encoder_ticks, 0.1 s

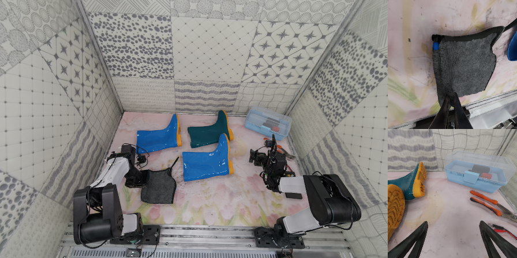R joints 5 88 22 43 6 3, 389 -294 95, 91 -4 -41, -4 -100 1, 92. L joints 10 77 44 -58 15 8, 196 299 68, 1 -28 -96, 3 -96 28, 9. Camera -114 93 874, 64 -2 -77, 2 -100 4
2101,3052,2301,2538,2116,2078,92,2165,2929,2543,1391,2220,2145,9

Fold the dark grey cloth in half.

2101,3052,2301,2538,2116,2078,92,2049,2910,2586,1355,2090,1985,7
